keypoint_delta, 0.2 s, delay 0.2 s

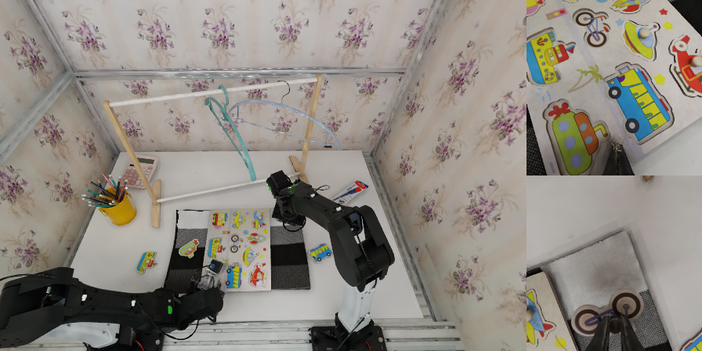R 97 813 500, 10 94 34, 95 1 -32, 12. L -134 851 277, 32 72 62, 89 -2 -45, 0. Camera 875, 0 76 65, 100 -1 0

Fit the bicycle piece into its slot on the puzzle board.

R481483450480499494460498517 L496507498493509493493508493
